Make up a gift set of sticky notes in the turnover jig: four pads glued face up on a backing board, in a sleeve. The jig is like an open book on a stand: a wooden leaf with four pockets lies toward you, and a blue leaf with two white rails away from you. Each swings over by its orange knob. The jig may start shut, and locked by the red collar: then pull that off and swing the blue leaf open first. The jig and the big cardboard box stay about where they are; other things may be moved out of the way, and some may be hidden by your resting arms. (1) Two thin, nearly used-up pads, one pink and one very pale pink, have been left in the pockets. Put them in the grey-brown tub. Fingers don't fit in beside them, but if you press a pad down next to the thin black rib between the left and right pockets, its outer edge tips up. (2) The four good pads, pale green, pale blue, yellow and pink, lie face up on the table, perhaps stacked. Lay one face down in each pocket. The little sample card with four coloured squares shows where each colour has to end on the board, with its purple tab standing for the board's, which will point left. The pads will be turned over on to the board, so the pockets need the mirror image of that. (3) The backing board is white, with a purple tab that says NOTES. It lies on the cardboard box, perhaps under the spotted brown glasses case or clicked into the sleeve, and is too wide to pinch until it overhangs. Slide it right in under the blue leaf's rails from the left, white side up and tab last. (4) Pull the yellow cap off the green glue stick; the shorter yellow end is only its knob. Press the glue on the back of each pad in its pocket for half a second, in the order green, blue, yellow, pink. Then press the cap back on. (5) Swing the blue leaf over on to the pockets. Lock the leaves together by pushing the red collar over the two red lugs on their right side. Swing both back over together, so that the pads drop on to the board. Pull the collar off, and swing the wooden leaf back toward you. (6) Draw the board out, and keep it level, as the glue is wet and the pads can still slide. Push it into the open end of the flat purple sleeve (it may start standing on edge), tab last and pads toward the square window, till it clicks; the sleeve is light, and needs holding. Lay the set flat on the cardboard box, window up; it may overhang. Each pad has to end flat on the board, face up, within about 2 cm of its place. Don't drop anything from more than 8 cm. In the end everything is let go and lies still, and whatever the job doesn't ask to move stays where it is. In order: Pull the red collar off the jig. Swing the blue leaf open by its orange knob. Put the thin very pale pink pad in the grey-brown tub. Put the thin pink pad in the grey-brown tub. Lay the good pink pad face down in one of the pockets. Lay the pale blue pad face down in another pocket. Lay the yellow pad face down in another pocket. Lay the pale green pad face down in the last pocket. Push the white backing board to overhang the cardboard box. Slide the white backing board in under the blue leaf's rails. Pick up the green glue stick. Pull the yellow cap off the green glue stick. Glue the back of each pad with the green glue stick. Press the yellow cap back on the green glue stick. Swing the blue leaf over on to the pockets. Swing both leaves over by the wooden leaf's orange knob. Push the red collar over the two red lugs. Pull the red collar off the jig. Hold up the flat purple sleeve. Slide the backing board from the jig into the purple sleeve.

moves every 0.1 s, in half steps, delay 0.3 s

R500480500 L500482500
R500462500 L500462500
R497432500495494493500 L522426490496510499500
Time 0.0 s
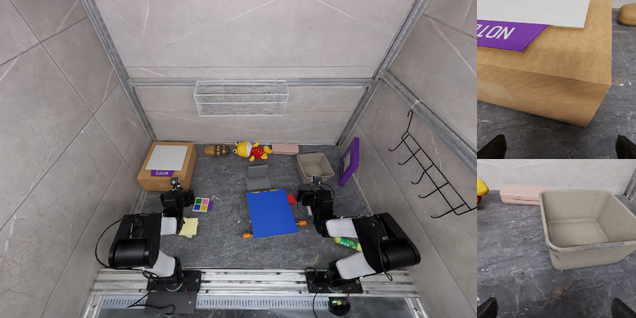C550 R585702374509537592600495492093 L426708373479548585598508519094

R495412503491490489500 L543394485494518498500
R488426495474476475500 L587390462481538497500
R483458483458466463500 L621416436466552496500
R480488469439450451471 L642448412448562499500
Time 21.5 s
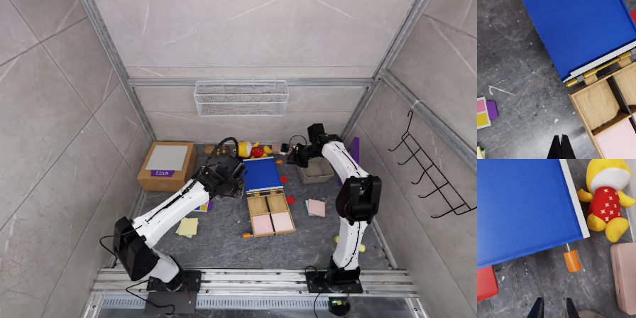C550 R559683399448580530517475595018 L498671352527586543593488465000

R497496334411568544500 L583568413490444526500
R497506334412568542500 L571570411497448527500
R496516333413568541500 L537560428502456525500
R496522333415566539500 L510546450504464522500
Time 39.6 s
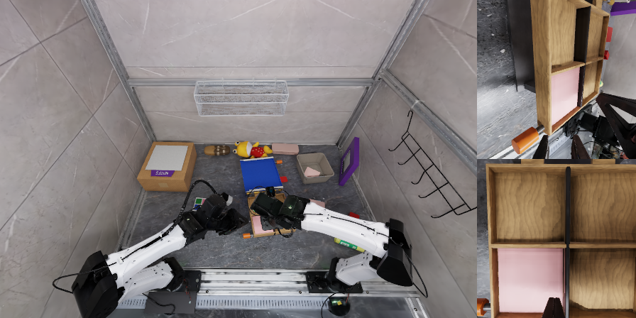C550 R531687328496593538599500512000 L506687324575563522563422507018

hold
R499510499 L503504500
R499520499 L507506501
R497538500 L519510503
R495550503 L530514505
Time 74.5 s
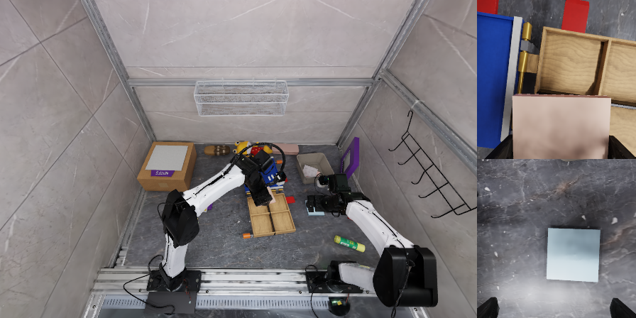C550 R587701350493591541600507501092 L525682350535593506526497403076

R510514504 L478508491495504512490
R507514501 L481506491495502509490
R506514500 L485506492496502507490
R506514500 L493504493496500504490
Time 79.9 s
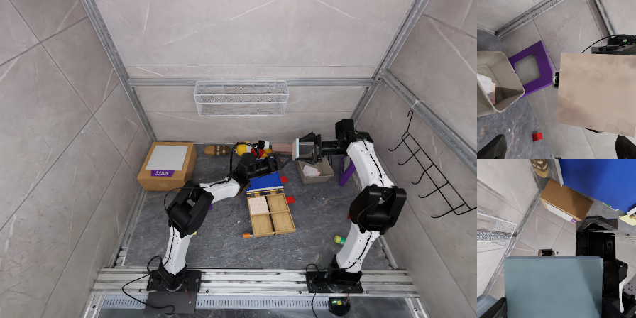C550 R560650388410535526493548412075 L552660382594498535514411457093

R496496496 L490466505508498491500
L490470505508498491500
L492476506508496494500
L493482505507498495500
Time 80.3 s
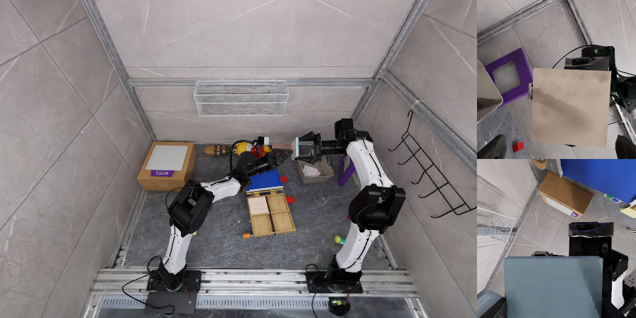C550 R559648387408532524493546412075 L552653382594488533504411455093

L497490503
L499494501
hold
hold
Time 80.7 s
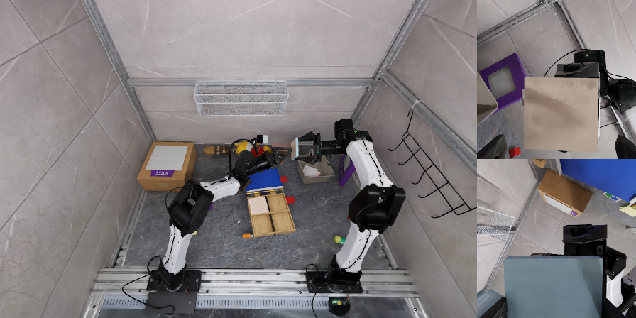C550 R559648387408532523494546412075 L551650383593484533501412453093

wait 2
R497500500
R491500498
R480500496500496500490
R468500491500492500490
R465500488500492500490
R465502488500492500490
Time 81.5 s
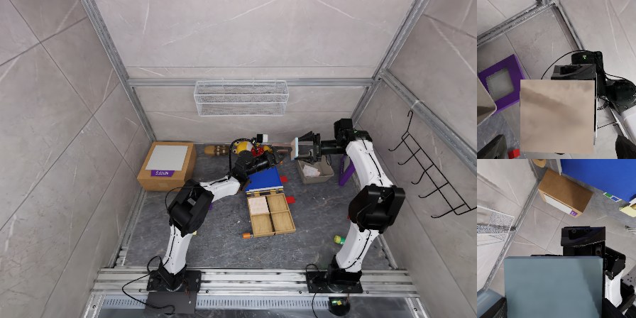C550 R558648387408532523495547412075 L551649383593483533501412452093

R478502491
R487500494
R496502496
hold
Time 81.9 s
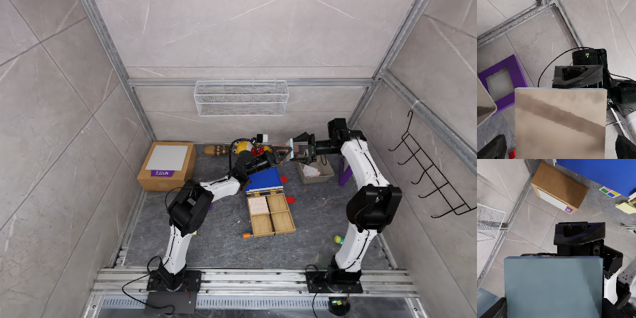C550 R552648385407532518499547412075 L551649383593483533501412452093

hold
R498498496
R498498496
R498496496
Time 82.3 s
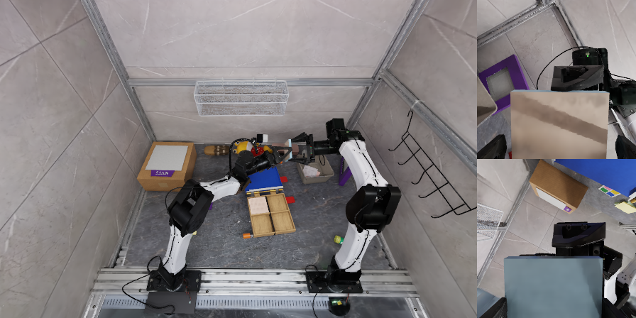C550 R551648385407532517500547412075 L551649383593483533501412452093

R500492494
R501490496
R501490496
R501494499
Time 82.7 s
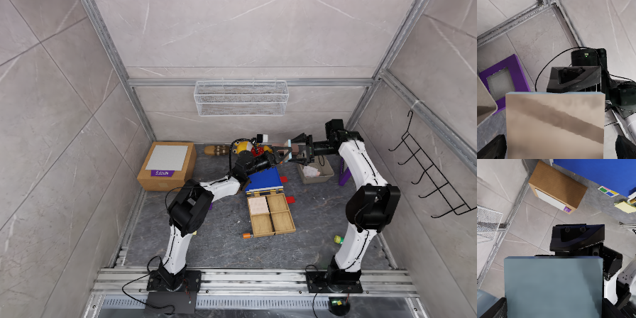C550 R551649385407532517499546411075 L551650383593483533501412452093

hold
hold
hold
L500500500500500500460
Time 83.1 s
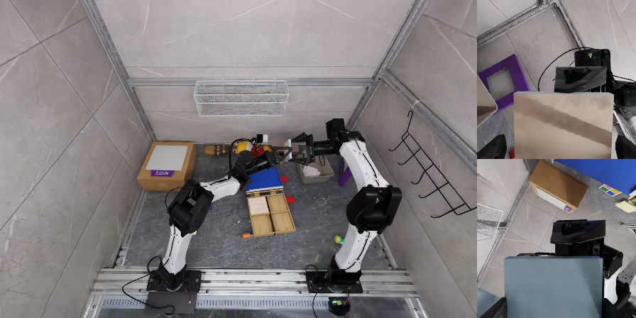C550 R551648384407532518499547412075 L551650383593483533501412452093

L500500500500500500460
L500502500499500501460
L500502500499500501460
R500500500500498500519 L500502500499500501460
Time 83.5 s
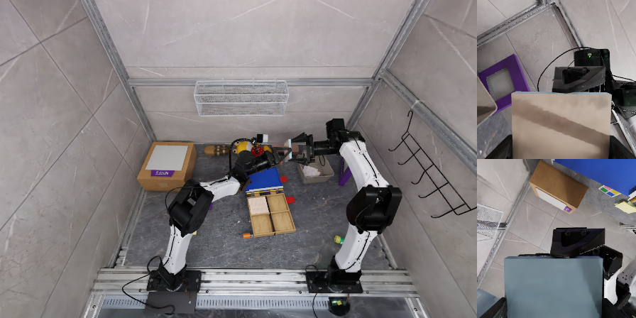C550 R551648384407532518499547412075 L551649383593483533501412452076

R500500500500498500519
R500500500500498500517
L499496499
R513502498 L499492499
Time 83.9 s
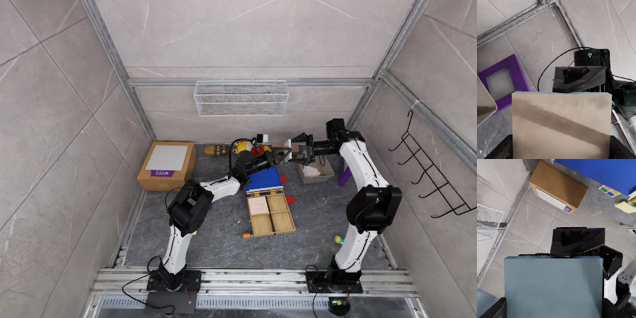C550 R551648384407532518499547412083 L551650383593484533502412452076

R525498498 L500492497
R551492494501500499500 L488494492
R574494488503500497500 L477498487503498500490
R575510478519494485500 L475520456507496525490
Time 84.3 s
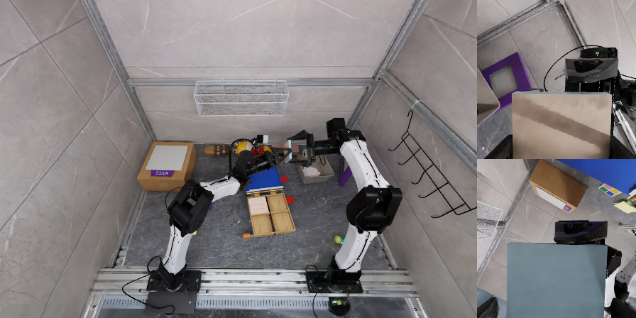C550 R551647384407532517501549413092 L551651383593485533503411454076

R563524468535486472500 L476528425513496549490
R543542461554478457500 L483528399521502572490
R537550461569474446500 L492536389527508588490
R536550460578470439500 L499568387527518599490
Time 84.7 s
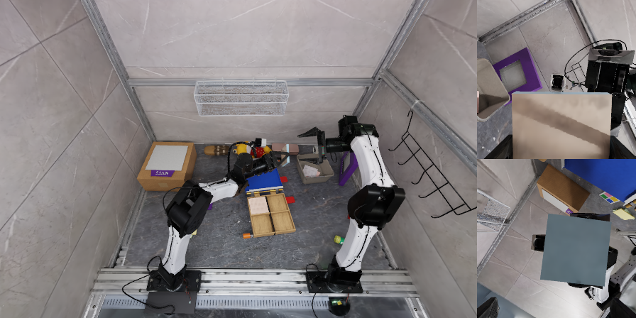C550 R562643383408534521502557418092 L548657381594493535510411455076

R543540463588470434500 L496606395524522609490
R548536473592466429500 L487616406525530610490
R548542479591466428500 L477612405525536610490
R551546484588462425500 L473598404525546605490
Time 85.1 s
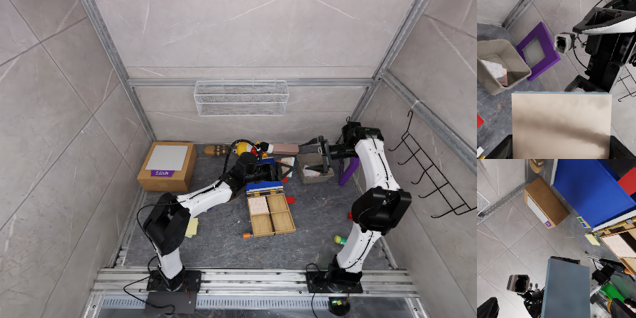C550 R566650377415548521526575439092 L548657364592523531538428441076

R553550485585462423500 L472598405523554603490
R556546488582460420500 L469610408519560602490
R557544489580460416500 L462620405515564604490
R558540492577460413500 L455614406510568600490
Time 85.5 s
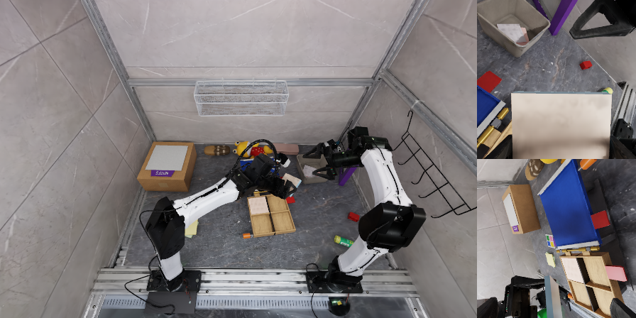C550 R571655370427562530559579480092 L548665350577560522552461424076

R558540492574458411500 L453598408508570593490
R556538494566460414500 L452576428505556576490
R554534497560462417500 L451560443502544561490
R541524505546470433500 L454542465498526541490
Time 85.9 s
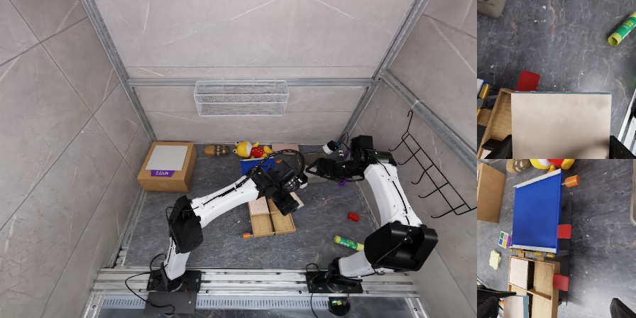C550 R577662365445573541583552520092 L549677338549586509534490407076

R532516509534480450500 L465526479497514527490
R524506516522490469500 L475520489497506519490
R516506512514496481500 L483516493497502513490
R510504509508500488500 L488518492497500513490
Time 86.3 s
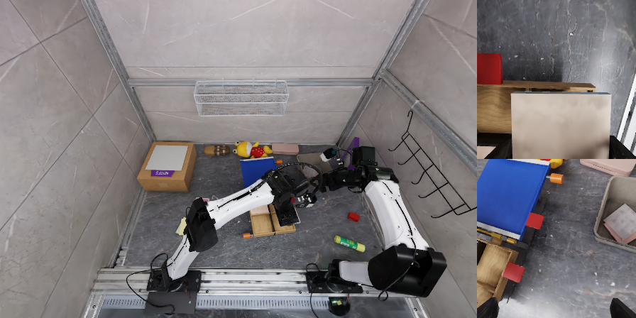C550 R583667361462577552589513544092 L545683330528596503513499401076

R507504507505500491500 L490520494495500512490
R506504505505502494500 L493516493496500510490
R506504505504502496500 L494512495498500506490
R504502504 L497502495
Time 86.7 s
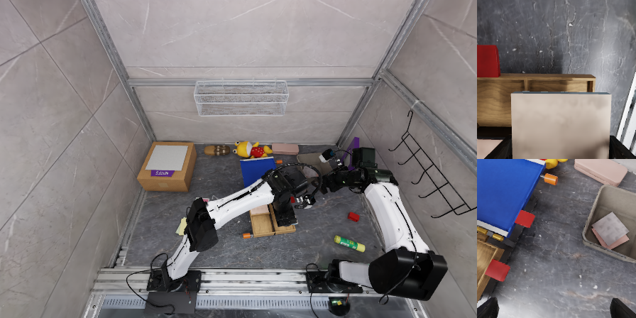C550 R584667362467577555587503549092 L544683329525597503512500401076

R502500504
hold
hold
hold
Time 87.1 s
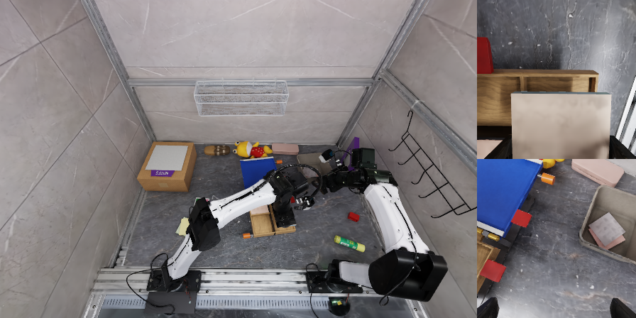C550 R585668363469577556588501548092 L543686329521598501512499401076

hold
L500504500
L500512500501500496490
L499530501501500493490
L500540503502500486490
L509522505503500481490
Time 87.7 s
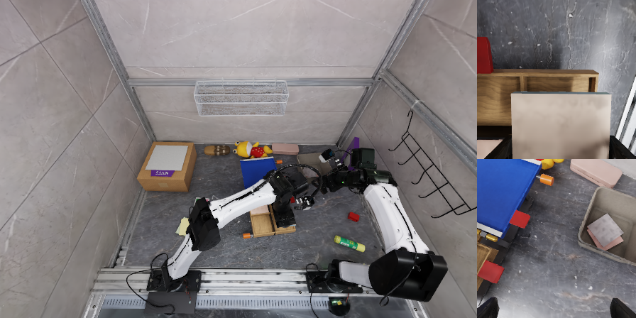C550 R585668363469576557588500548092 L543686329521598501512499401076

L519506506506502478490
L520508507503502484490
L519512506502502489490
L519510506501502493490
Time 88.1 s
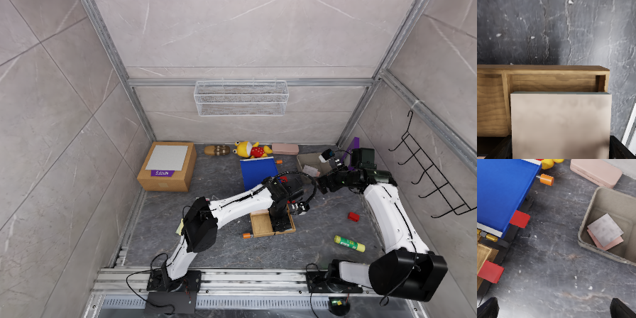C550 R585668363469576557588500548092 L540694328521598500512498401077

L517510505
L516508503
L514508502
L514508502
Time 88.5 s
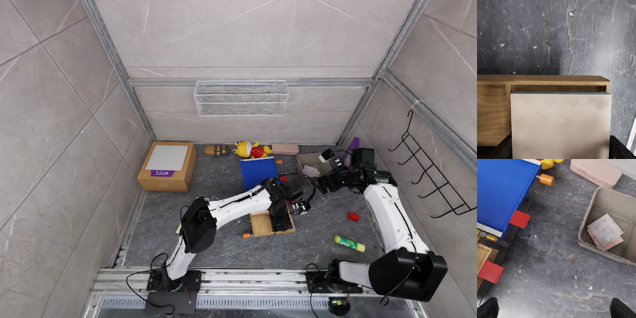C550 R585668363469576557588500548092 L543694329526597502511499401076

L511506502
L511506502
L511506502
L511506502500500497519
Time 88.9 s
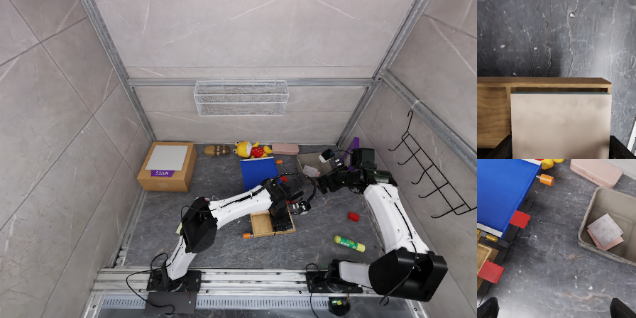C550 R585668363469576557588500548092 L543694329526597502511499401076

L510504504500500497519
L507502501500500497517
L504502501
L501492499
L501482499
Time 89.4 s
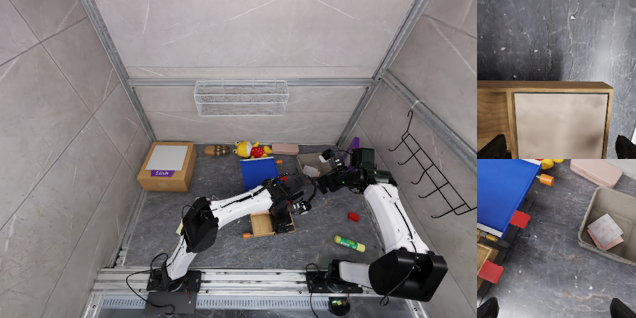C550 R585668363469576557588500548092 L544695329527596502511499401093

L494458500
L485440502499496501500
L446440522497484503500
L409450542496472504500
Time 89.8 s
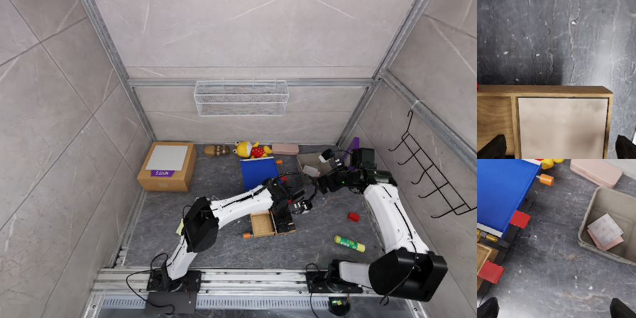C550 R585668363469576557588500548092 L545693330528596503511500401093

L361464561495456506500
L333456568499446501500
L322456556503442497500
L327460547507440495500
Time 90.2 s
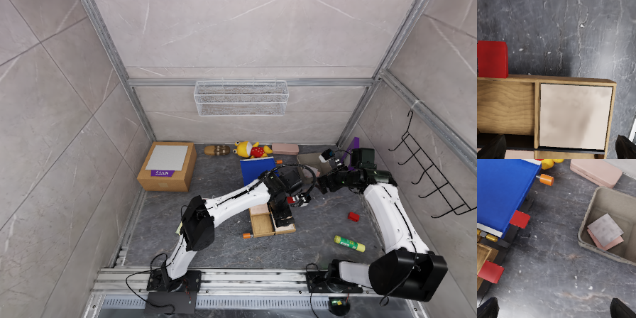C550 R585668363469576557588500548092 L540688335528596505518499402093

L331478534508438494500
L332492527508438497500
L329508512508436497500
L332514503511434496500
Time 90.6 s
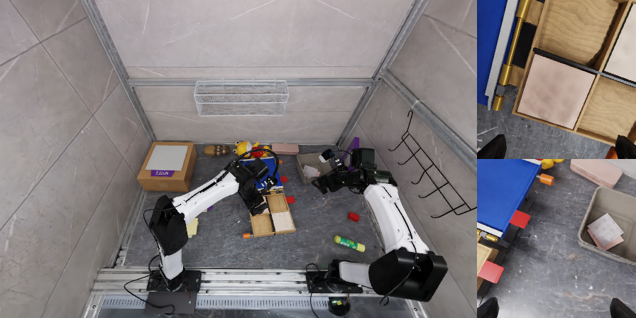C550 R585668363469577556588500548092 L512683344525596511547498412093

L335526485511434496500
L340532476513432498500
L348546464513432498500
L354558456513430498500
